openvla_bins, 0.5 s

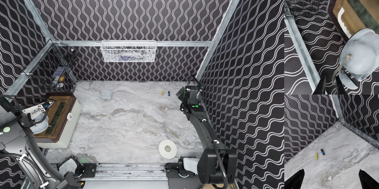R 294 5 819, 30 -29 91, 76 65 -4, 95. L -548 93 574, -63 -7 78, 34 88 34, 18. Camera 883, 1 -63 -78

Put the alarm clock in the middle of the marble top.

128 128 128 128 128 128 255 127 128 129 128 128 128 49
